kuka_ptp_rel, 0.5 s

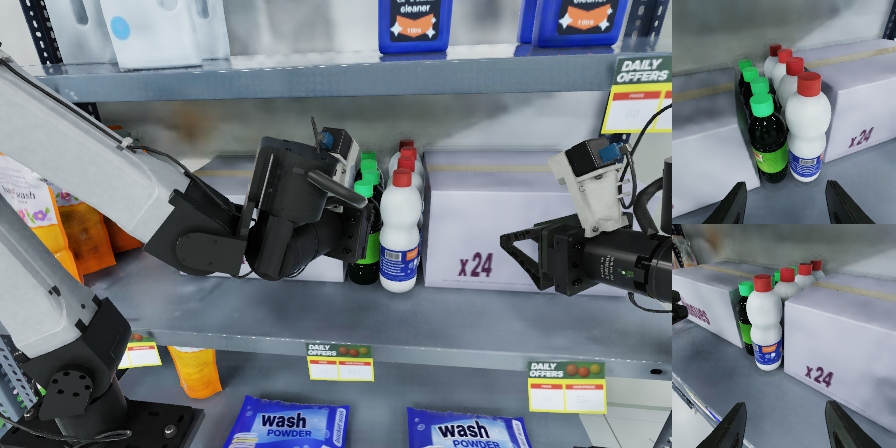R joints 40 6 11 -17 6 1, 190 -174 185, 81 54 -22, 56 -83 1, 56. L joints -72 72 28 24 -52 -13, 227 45 192, 93 -30 -21, -32 -95 -6, 56. Camera -250 -13 410, 89 15 -43, 14 -99 -4

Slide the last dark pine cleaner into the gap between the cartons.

R: PTP_REL {A1 0.57, A2 -0.12, A3 0.02, A4 -0.14, A5 0.55, A6 0.12}
R: GRIP(56.6)
L: PTP_REL {A1 -0.19, A2 0.27, A3 0.11, A4 0.22, A5 -0.44, A6 -0.03}
L: GRIP(56.3)
